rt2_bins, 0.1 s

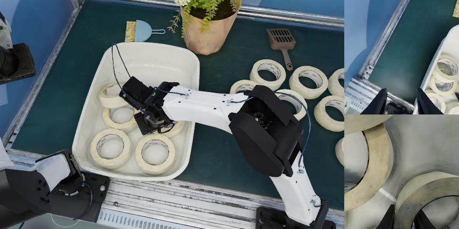R 223 127 27, 25 19 -95, 62 -78 1, 24. L 189 420 262, 43 23 -87, 49 -87 1, 42. Camera -117 -1 746, 47 9 -88, 19 -98 0

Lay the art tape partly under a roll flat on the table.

0 128 128 130 129 128 128 255 128 128 128 128 128 128 141
